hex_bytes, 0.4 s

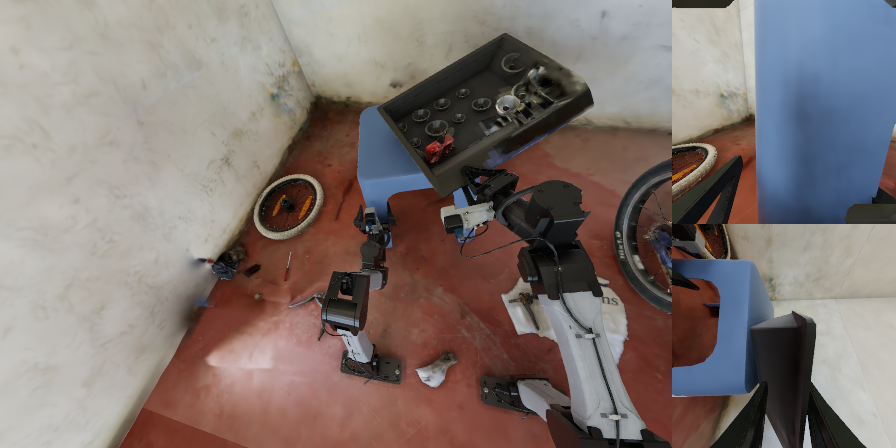R 125 499 380, -47 4 88, 0 -100 5, 40. L -114 755 529, 8 -25 97, 100 1 -8, 90. Camera 998, -27 81 52, 95 32 0

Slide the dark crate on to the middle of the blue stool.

8087FF7FB80080080091E800800800800800800047
